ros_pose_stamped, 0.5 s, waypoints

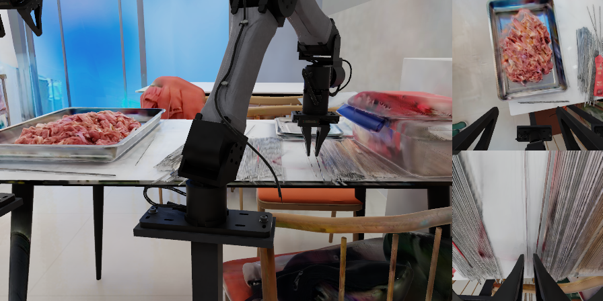R 351 -403 33, -2 0 -100, 8 -100 -1, 16. L 278 268 305, 47 -2 -88, -2 -100 1, 92. Camera -524 -353 262, 95 17 -26, 18 -98 0
right_pose: {position: {x: 0.3508, y: -0.4031, z: 0.0329}, orientation: {x: -0.999, y: -0.040, z: 0.009, w: 0.002}}
right_gripper: {position: 0.0158}
left_pose: {position: {x: 0.2778, y: 0.2685, z: 0.3047}, orientation: {x: 0.970, y: -0.010, z: 0.244, w: 0.009}}
left_gripper: {position: 0.0920}

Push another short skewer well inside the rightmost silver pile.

right_pose: {position: {x: 0.3515, y: -0.3991, z: 0.0204}, orientation: {x: -0.999, y: -0.042, z: 0.005, w: 0.005}}
right_gripper: {position: 0.0163}
left_pose: {position: {x: 0.2777, y: 0.2684, z: 0.3048}, orientation: {x: 0.970, y: -0.011, z: 0.244, w: 0.009}}
